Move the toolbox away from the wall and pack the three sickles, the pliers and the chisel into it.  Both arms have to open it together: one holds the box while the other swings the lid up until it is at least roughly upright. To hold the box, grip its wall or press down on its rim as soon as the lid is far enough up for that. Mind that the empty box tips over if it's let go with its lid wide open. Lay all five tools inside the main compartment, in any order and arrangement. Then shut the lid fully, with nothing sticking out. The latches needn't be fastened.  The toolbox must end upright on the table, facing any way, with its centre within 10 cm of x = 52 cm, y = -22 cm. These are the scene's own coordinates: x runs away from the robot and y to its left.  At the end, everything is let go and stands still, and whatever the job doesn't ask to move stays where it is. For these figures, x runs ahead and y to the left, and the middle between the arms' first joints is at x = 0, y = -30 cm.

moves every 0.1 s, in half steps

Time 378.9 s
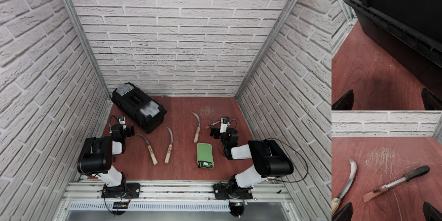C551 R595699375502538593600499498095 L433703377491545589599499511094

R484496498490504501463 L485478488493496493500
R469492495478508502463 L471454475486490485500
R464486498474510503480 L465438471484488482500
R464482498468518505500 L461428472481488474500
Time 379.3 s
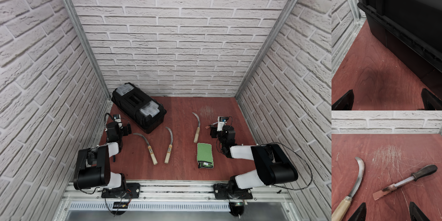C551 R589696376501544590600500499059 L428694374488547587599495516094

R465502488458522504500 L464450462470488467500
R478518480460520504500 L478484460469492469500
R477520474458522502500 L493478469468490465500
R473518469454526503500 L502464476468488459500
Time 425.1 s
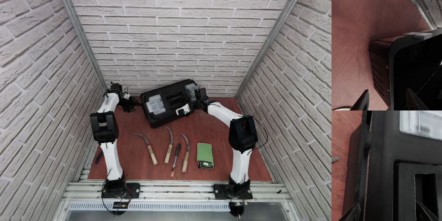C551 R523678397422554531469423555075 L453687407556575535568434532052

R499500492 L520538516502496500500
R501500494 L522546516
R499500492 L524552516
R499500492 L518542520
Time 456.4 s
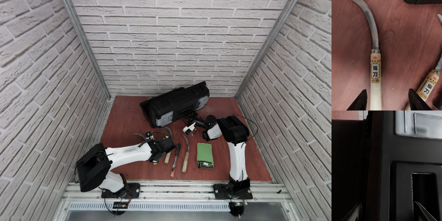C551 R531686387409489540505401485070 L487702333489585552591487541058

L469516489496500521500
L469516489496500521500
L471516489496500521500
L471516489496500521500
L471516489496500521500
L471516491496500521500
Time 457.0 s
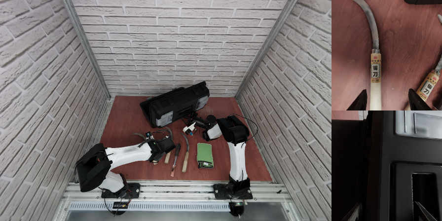C551 R531686387409489540505401485070 L486702333488585552590488541058

L471516489496502522500
L473514491498502518500
L477510492498502516500
L477510494497500514500
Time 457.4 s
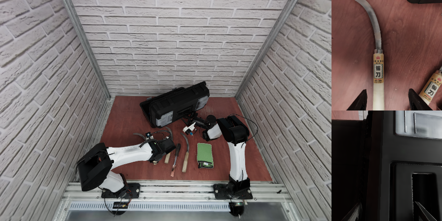C551 R531686387409489540505401485070 L486703333486585551591490541058

L477510492497500514500
L479510492497500514500
L479510494497500514500
L479510494497500514500
L479510494497502514500
L479510494497502514500
L479510494497502514500
L479510494497502514500
L479510494497502514500
L481510494499500512500
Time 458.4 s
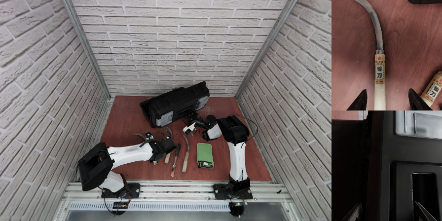C551 R531686387409489540505401485070 L485703333484584551591492541058

L485508493499500508500
L489506495499500506500
L491506495
L491506495
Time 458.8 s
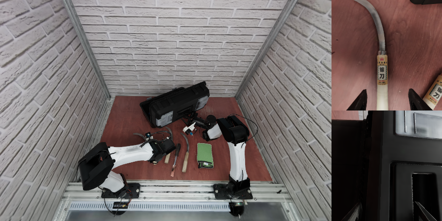C551 R531686387409489540505401485070 L484703333482584552591494541058

L493506495
L493506495
L494506497
L496506496
L483528506
L472552517
L470566521
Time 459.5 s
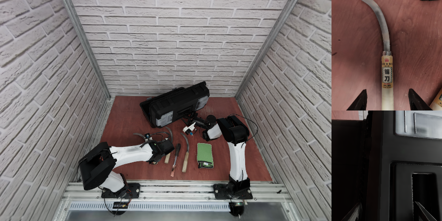C551 R531686387409489540505401485070 L481708333479584550591497542058

L481564528
L501546526503502494500
L508532523503502492500
L508526517503502492500
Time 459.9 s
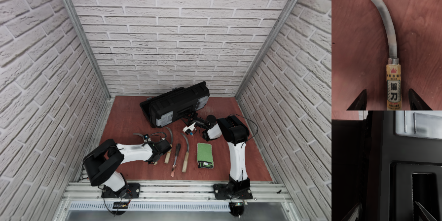C551 R531686387409489540505401485070 L479714336479584550591498542058

L506526516501502494500
L501522508500502496460
L503514506500500496460
L502508502500500496460
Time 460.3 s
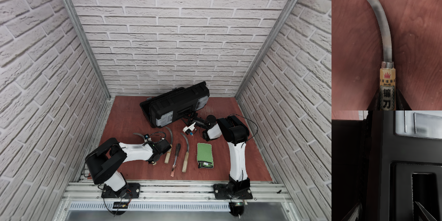C551 R531686387409489540505401485070 L479716337479583551591497541022

L500508500500500496478
L500508500500500496479
L500508500500500496479
L500508500498500496479
L491470513502506496490
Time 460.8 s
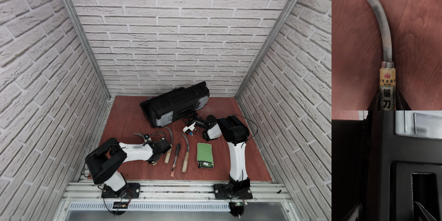C551 R531686387409489540505401485070 L479716337480583551591497541021

L482430524506510495490
L465396550513522491490
L457380569521532490490
L471416553515528492490
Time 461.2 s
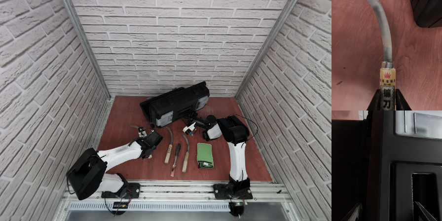C551 R531686387409489540505401485070 L471702345485579559592490537021

L495460529506526499490
L517494508500520500490
L519498508500514496490
L517496508503508494490
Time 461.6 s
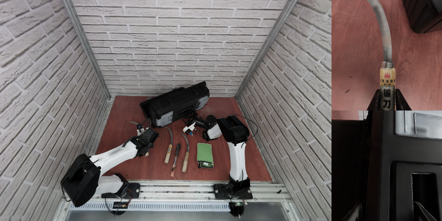C551 R531686387409489540505401485070 L470699346488579560595493529021

L515494509503506494490
L515494510503504492490
L515494510503504492490
L515494510503504492490
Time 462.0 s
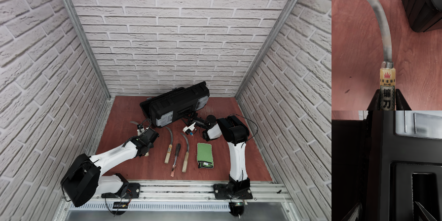C551 R531686387409489540505401485070 L470700346488580559596493528021

L513494511505504491490
L513494511505502491490
L513494511505502491490
L513494511505502491490
L513494511505502491490
L513494511505502491490
L513494511505502491490
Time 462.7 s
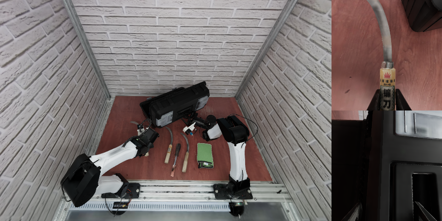C551 R531686387409489540505401485070 L470700346488580559596493528021

L513494511505502491490
L513494509503502494490
L509496507503502494490
L506496503
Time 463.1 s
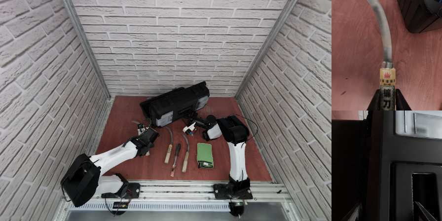C551 R531686387409489540505401485070 L472699346491579561596490527021

L504498502
L502498500
hold
L483468532508514495490
L468436564515528490490
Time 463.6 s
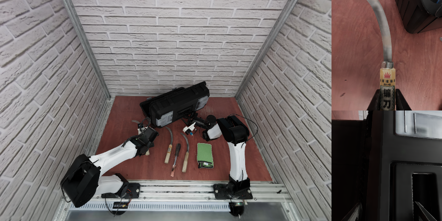C551 R531686387409489540505401485070 L470698348493579561596489525021

L463412592521540486490
L480402603522554482490
L507406608520566482490
L521410610518572480490
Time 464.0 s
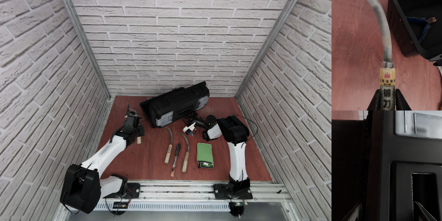C551 R531686387409489540505401485070 L460686363508575566598480510021

L535426601514572480490
L540434592512570481490
L541446566510558485490
L544450560507554485490
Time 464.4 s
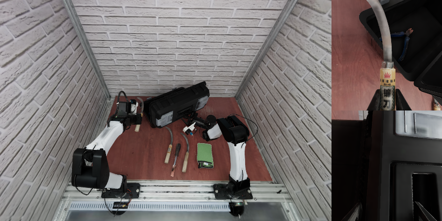C551 R531686387409489540505401485070 L462679378531571563595474483021

L548454557503554486490
L541460550503546486490
L545466550501546486490
L553470547497548486490
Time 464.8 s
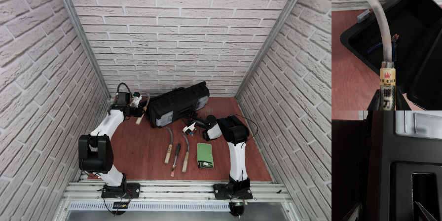C551 R531686387409489540505401485070 L466674387544569557590471466021

L551470545497542488490
L557476542497544488490
L566482533495546488490
L566484533495542488490
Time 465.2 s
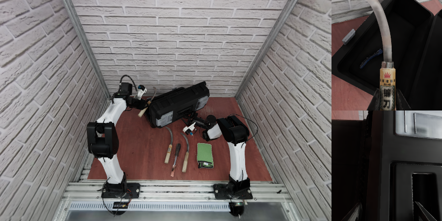C551 R531686387409489540505401485070 L472671399556568546580468449021

L577494528495542490490
L588502519495542492490
L597504522497544492490
L573502511497534492490
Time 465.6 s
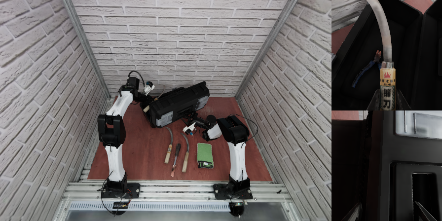C551 R531686387409489540505401485070 L484671407564568536570468436021

L567516505495530492490
L567530503496530496490
L578536514498532496490
L569532505498528496490
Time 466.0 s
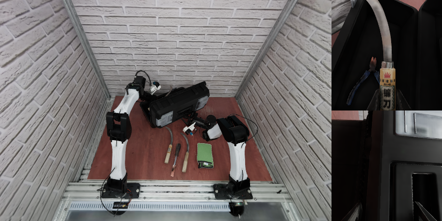C551 R531686387409489540505401485070 L492676411567569528562470427021

L552550495494526499490
L533560491494522501490
L526572499496522504490
L524560498496518502490
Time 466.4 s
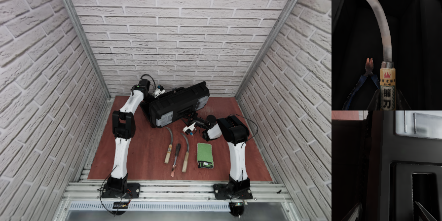C551 R531686387409489540505401485070 L496686412566572521556470423021

L522566496496516504490
L516568494499514506490
L512578497499514506490
L512568499498510504490
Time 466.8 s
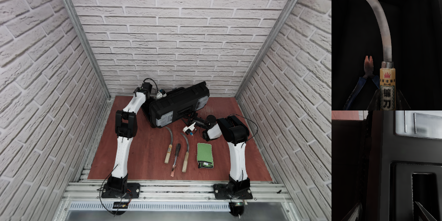C551 R531686387409489540505401485070 L497696412564575517553472420021

L514582499496510504490
L520586498498510504490
L524576500500508502490
L524566498498506500490
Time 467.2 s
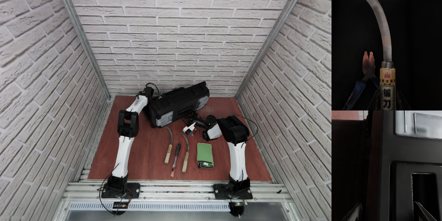C551 R531686387409489540505401485070 L498707412562577514552474419021

L520542498500506498519
L514522501500504496519
L512514499500504496517
L512514495
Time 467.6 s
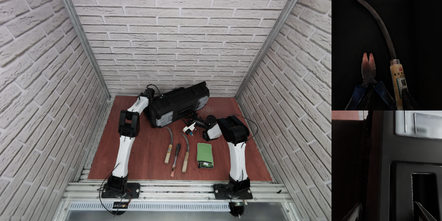C551 R531686387409489540505401485070 L499709413561577515552475418039

L509514493496504496500
L509514493496502496500
L493472487498502498500
L474430483498502500500
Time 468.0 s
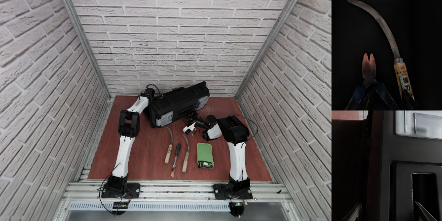C551 R531686387409489540505401485070 L499709413561577515552475418039

L453392477501500506500
L439350476507500509500
L448360483511498505500
L438366468512496503500
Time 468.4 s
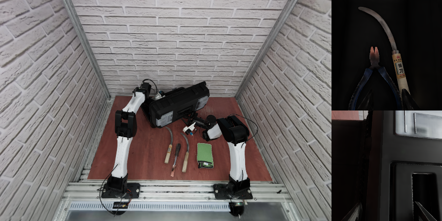C551 R531686387409489540505401485070 L492694412558580518553480418039

L428388447508492503500
L422418430504490502500
L421432432506488499500
L427442439510488497500
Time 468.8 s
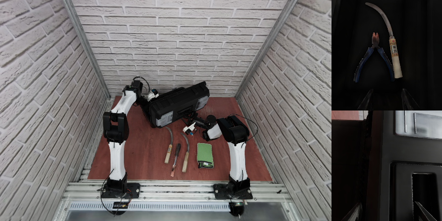C551 R531686387409489540505401485070 L479683401555581522559482421039

L454456465510492495500
L462464462511492493519
L461472454513490493519
L451474435511488491510
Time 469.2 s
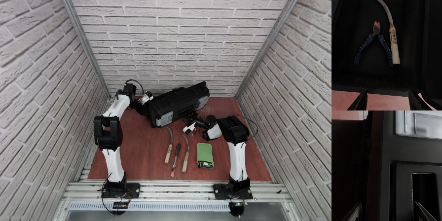C551 R531686387409489540505401485070 L472682392553580526563483424058

L463462458513490491500
L472462459517488490500
L482474446515488488500
L482488421511484487500
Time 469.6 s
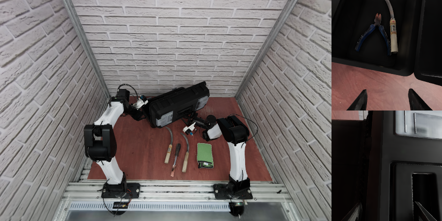C551 R531686387409489540505401485070 L465681382552579533568486428058

L486478447511486487500
L495478452515486488500
L503488447515484488500
L506502425511482487500
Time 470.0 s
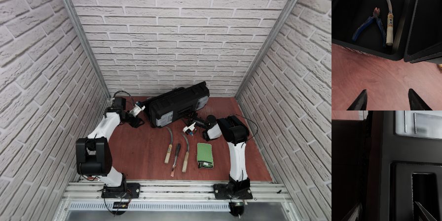C551 R531686387409489540505401485070 L464682371551576540572487432058

L505494447509484489500
L511492455511482493500
L519500452510482495500
L523512429506478495500
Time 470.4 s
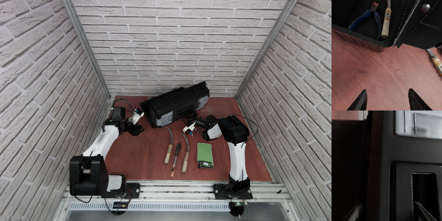C551 R531686387409489540505401485070 L465684360548574547578488438058

L521502450506484495500
L524502455506480495500
L531510455504478498500
L542520437500478500500
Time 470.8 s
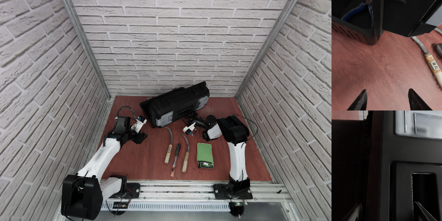C551 R531686387409489540505401485070 L470686350545574550581490442058

L528510455502480498500
L527510465500476500500
L535516464496472502500
L551524450494472505500
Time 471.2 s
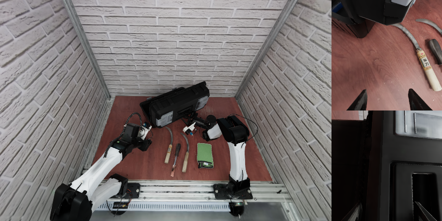C551 R531686387409489540505401485070 L478689341540576552584492446058

L533516464496474502500
L530518475494468503500
L536520480490464505500
L557528470485466508500
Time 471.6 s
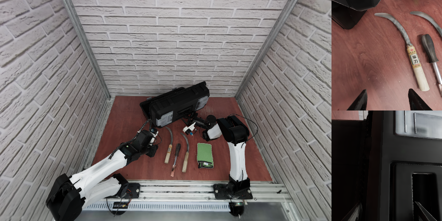C551 R531686387409489540505401485070 L487694334533580550588494452058

L541516484488470505500
L542506498488466505500
L549504503484466506500
L562512500481470508500
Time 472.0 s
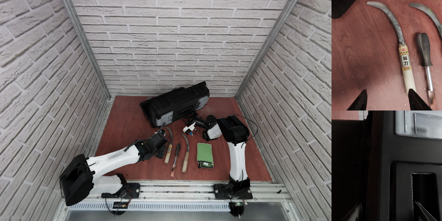C551 R531686387409489540505401485070 L497697333524585546592495462058

L542510496483476506500
L528514495484478506500
L519514494486482505500
L525516493487486507500
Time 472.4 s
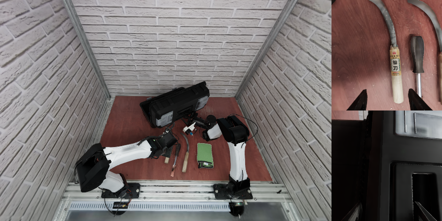C551 R531686387409489540505401485070 L504699333518589541595494470058

L521516492487488507500
L517512494488488505500
L513510493490490505500
L511510491490492505500
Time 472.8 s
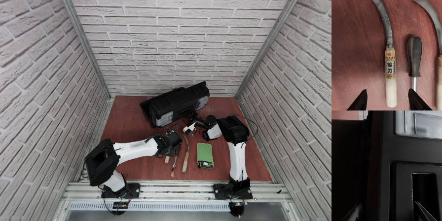C551 R531686387409489540505401485070 L507702333515591538596495474058

L511508491490492505500
L511508491490492505500
L511508491490494503500
L505508489492496503500
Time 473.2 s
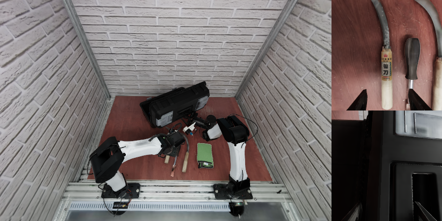C551 R531686387409489540505401485070 L510703333513592537597496476058

L501506488492496503500
L499504488494498503500
L499502488494498503500
L499502490494498503500
L499502490494498503500
L499502490494498503500
L499502490494498503500
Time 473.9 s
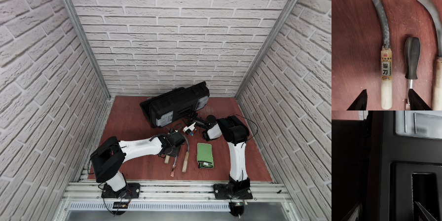C551 R531686387409489540505401485070 L510703333513592536597496477058

L499502490494498503500
L499502492
L497504494
L498502496
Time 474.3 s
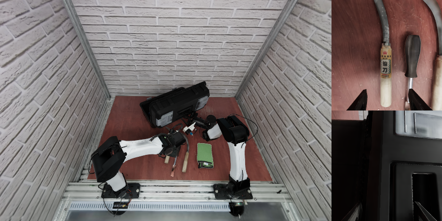C551 R531686387409489540505401485070 L510703332512593534597496477058

hold
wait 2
L496526502
L495552507500504500500
L495566509
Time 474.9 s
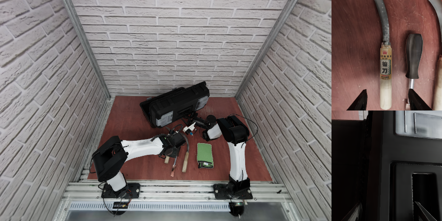C551 R531686387409489540505401485070 L509707332511594533597497477058

L495570511
L502550516
L506534519506502495500
L504528518506502495500
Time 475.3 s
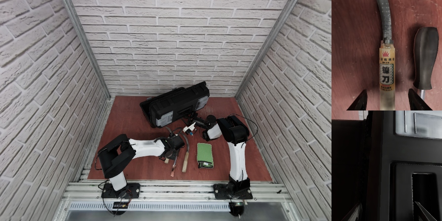C551 R531686387409489540505401485070 L510714332511594533597497476058

L502528516
L495522513502502498460
L493516509502502500460
L493510507502502500460
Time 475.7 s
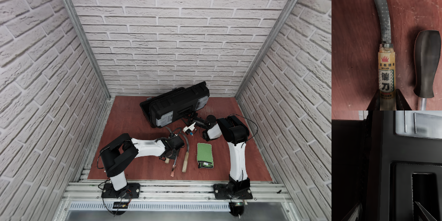C551 R531686387409489540505401485070 L510716333512594533597496476022

L492508505502502500478
L492508505502500500479
L492508505502500500479
L471480489500496498490
L449450473495492494490
L427444457493488493490
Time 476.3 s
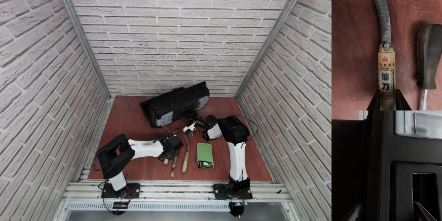C551 R531686387409489540505401485070 L507713331513594532597495477022

L419448454493484489490
L416470450491484491490
L427490457490486497490
L436492468492488497490
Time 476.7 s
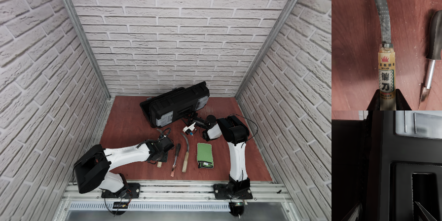C551 R531686387409489540505401485070 L497707324516594530598489483022

L446490479495490494490
L446490485497490494490
L454490487500492496490
L463494490500494496490
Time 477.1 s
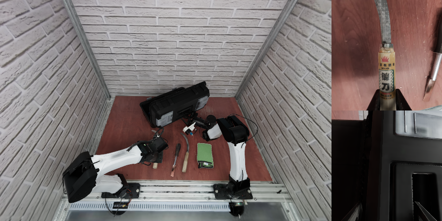C551 R531686387409489540505401485070 L490704322517594530598486488022

L467498489
L469498491
L471498493500496498490
L473498493
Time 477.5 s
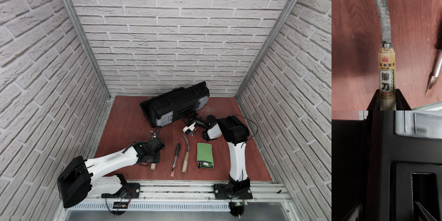C551 R531686387409489540505401485070 L487704321518594529598484490022

L471498493
L477500494500498498490
L482502498
L488504497
